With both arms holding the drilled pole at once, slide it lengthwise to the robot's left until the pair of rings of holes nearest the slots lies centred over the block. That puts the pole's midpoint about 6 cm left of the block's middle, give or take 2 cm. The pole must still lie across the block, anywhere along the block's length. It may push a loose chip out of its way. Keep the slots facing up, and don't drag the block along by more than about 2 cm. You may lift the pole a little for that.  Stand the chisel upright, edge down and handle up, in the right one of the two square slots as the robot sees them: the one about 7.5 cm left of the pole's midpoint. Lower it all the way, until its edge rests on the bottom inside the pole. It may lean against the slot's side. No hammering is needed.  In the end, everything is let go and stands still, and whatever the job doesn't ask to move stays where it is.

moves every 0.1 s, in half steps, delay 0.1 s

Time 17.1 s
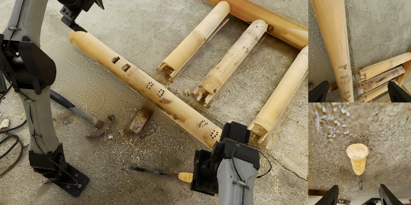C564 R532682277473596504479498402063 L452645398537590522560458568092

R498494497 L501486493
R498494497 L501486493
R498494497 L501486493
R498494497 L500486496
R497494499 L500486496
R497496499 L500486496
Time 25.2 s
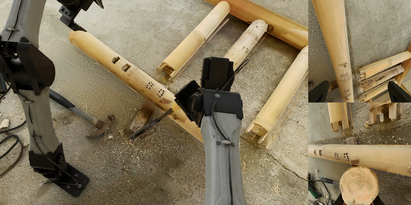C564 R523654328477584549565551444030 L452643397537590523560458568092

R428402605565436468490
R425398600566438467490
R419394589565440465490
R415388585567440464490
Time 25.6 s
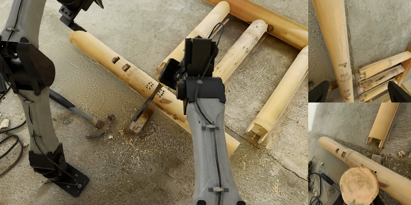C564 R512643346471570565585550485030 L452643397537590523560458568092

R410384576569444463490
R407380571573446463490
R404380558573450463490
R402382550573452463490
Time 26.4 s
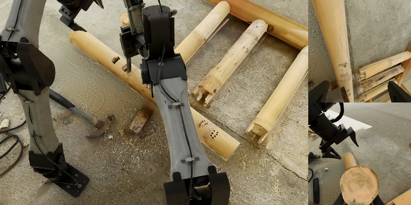C564 R483622368452536580587505550029 L452643397537590523560458568092

R472486511521486493490
R481484504514490497490
R488484500511494499490
R490486499507494501490
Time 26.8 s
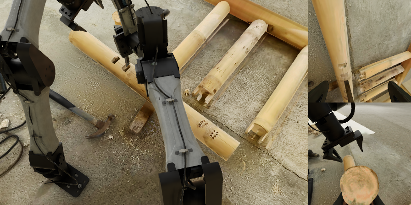C564 R479622370449531580583496555029 L452643397537590523560458568092

R492488498505494502490
R492486498505496502490
R494486497505496502490
R495486498505496502490
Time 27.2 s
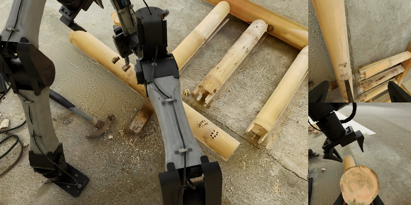C564 R478623370448531580583495556029 L452643397537590523560458568092

R495484498504496503490
R495482498504496503490
R495482498504496503490
R495480498506496503490
R495480498506496503490
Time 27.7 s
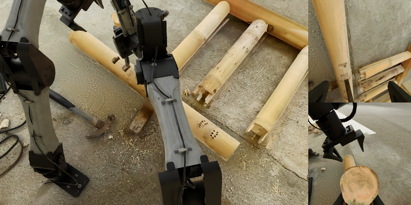C564 R478623370448531580583495556029 L452643397537590523560458568092

R494480497506496503490
R494482497504496503490
R495482496
R495480496504496503490
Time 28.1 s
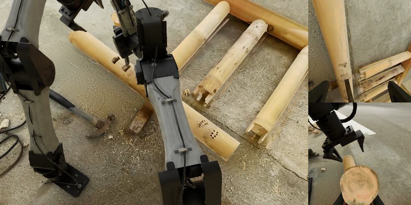C564 R478623370448531580583495556029 L452643397537590523560458568092

R495484498
R493488499
R491490500
R489492501
R490490499
R490488499
R493486499
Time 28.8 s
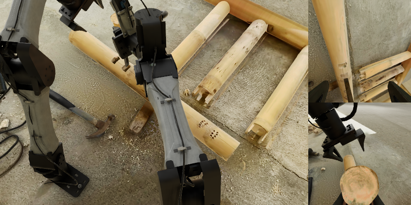C564 R477624371448531579583495556029 L452643397537590523560458568092

R495484498
R495486498
R495484498
R496484500
R495484498
R495484498
R495484498
R495484498
R495484498
R495486498
R496488497
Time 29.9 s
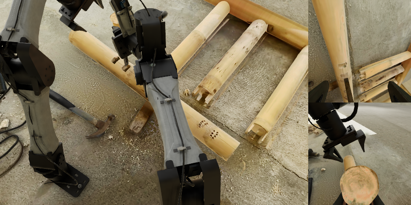C564 R477624371447530579582495557029 L452643397537590523560458568092

R497490499
R497490499
R497490499
R497490499
R498490501
R500490500
R500490500
R500492500
R500492500
R500492500
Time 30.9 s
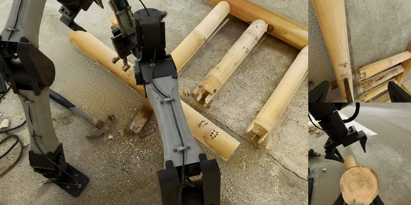C564 R477623370446530579582495557029 L452643397537590523560458568092

R500492500
R500492500
R501496502
R499500503498500501490
R498512505
R499522510496500500490
R498532513493500499490
R496540514492500498490
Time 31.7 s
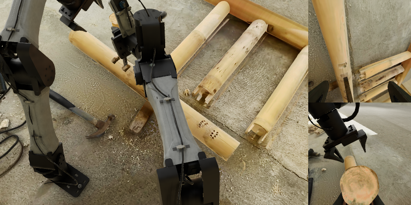C564 R476625371446531579582495558029 L452643397537590523560458568092

R494544517493500499490
R492544518493500499490
R493528513
R495524512
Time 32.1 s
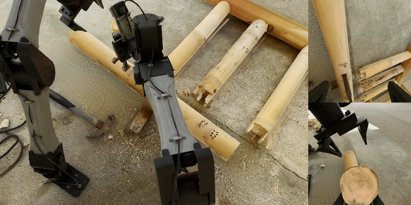C564 R475634374446535577581497558029 L452643397537590523560458568092

R495516512500500500490
R494520510
R496524509
R498520508496500500490
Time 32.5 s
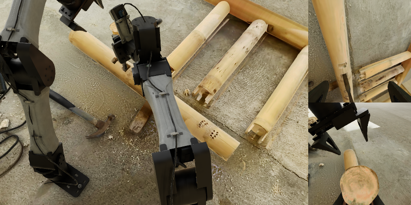C564 R474637375446536576581498558029 L452643397537590523560458568092

R499518507
R498518508
R498516508
R497510506
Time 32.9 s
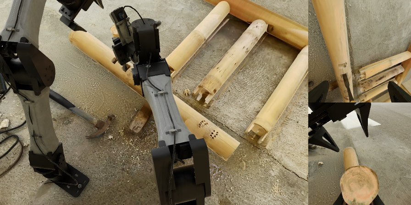C564 R474641376446537576581498558029 L452643397537590523560458568092

R498508505498500501490
R498512505
R497512506
R498510505
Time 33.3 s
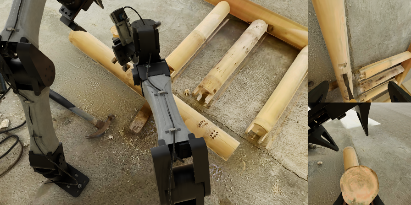C564 R474642376446538576581498558029 L452643397537590523560458568092

R497506504
R497506504
R497506504
R497506504
R497504504
R497506504
R497504504
hold
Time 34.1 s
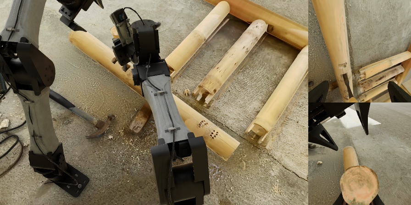C564 R474643376446538575581498558029 L452643397537590523560458568092

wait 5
R499502503498500501514
R499502503498500501514
R498500501500500500512
hold
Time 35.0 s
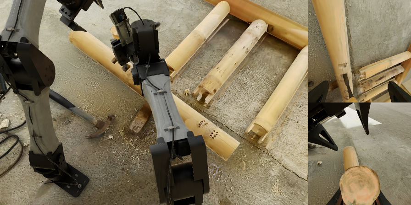C564 R473643377446538575581499559042 L452643397537590523560458568092

R503494498
R506496499
R510494494499502498509
R514492488499502498509
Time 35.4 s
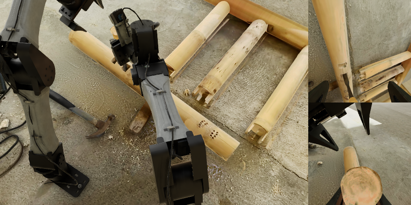C564 R473643377446537575581499559044 L452643397537590523560458568092

R525482472499502498522
R536474454499502498519
R552456437500502500525
R555428430504500500517
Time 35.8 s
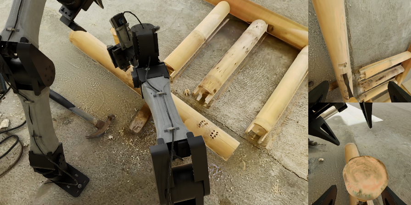C564 R474646374445540573580500560072 L452643397537590523560458568092

R559418434507502501508
R546440451506502499500
R546456447503502498506
R550464438498500497506
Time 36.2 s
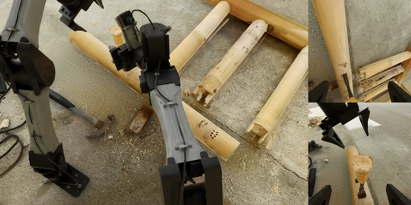C564 R479636367445537575580500559086 L452643397537590523560458568092

R550464442500502496505
R542454453505502497500
R530464463505500497500
R524482470
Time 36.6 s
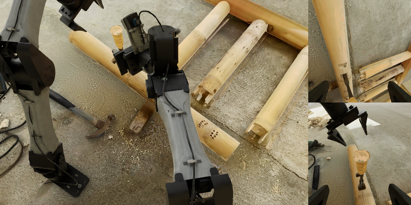C564 R483632361445537575580501559091 L452643397537590523560458568092

R525492475
R524492477
R522488478
R522488478
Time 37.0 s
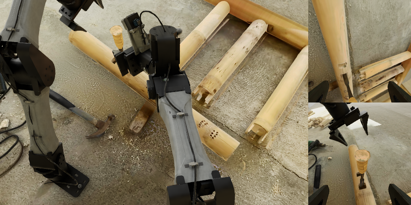C564 R483632360444537574580501560091 L452643397537590523560458568092

R522488478
R522488478
R522486478
R522486478
R517484486
R514490488
R514494488
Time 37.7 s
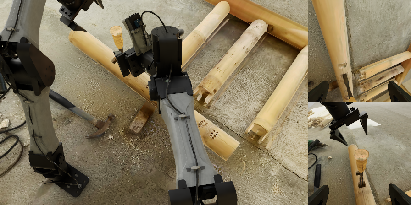C564 R485631359444537574580500560091 L452643397537590523560458568092

R514494488
R514494488
R514494488
R514494488
R510492490
R506494494
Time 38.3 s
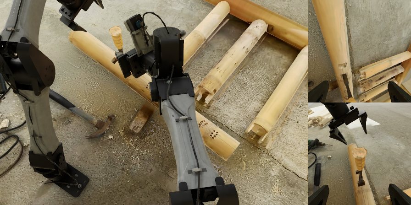C564 R486630358445538575580500559091 L452643397537590523560458568092

R503498496
hold
hold
hold
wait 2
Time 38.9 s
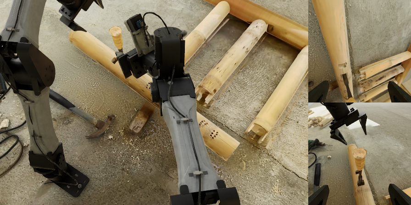C564 R486630358445538575580499559091 L452643397537590523560458568092

hold
hold
hold
hold
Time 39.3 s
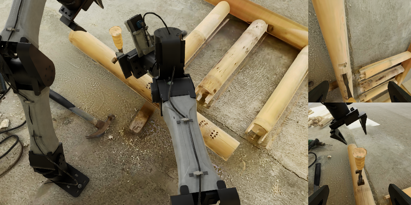C564 R486630357445538575580499559091 L452643397537590523560458568092

hold
hold
hold
hold
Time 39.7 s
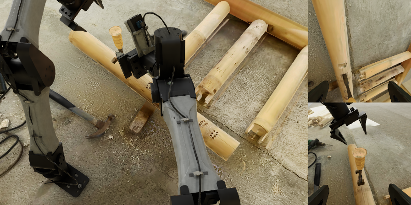C564 R486630357445538575580499559091 L452643397537590523560458568092

hold
hold
hold
hold
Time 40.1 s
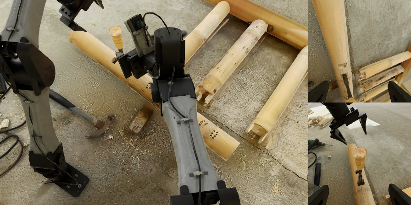C564 R486630357445538575580499559091 L452643397537590523560458568092

done
